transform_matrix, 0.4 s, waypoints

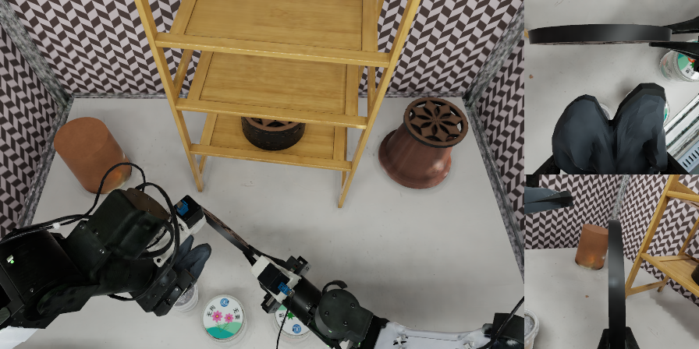R 218 18 192, 67 74 -2, 71 -64 29, 9. L 177 136 252, 30 -30 -91, -68 -73 2, 73. Camera 2 -8 830, 51 1 -86, 1 -100 -1
right matrix: -0.201 0.714 0.670 0.218 0.211 -0.637 0.742 0.018 0.957 0.290 -0.023 0.192; gripper: 0.009
left matrix: 0.670 -0.680 0.300 0.177 -0.611 -0.733 -0.299 0.136 0.423 0.017 -0.906 0.252; gripper: 0.073

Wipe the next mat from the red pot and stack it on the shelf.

right matrix: -0.666 0.314 0.676 0.218 0.610 -0.293 0.737 0.018 0.429 0.903 0.004 0.204; gripper: 0.000
left matrix: 0.691 -0.668 0.277 0.155 -0.620 -0.744 -0.249 0.160 0.372 0.000 -0.928 0.265; gripper: 0.032
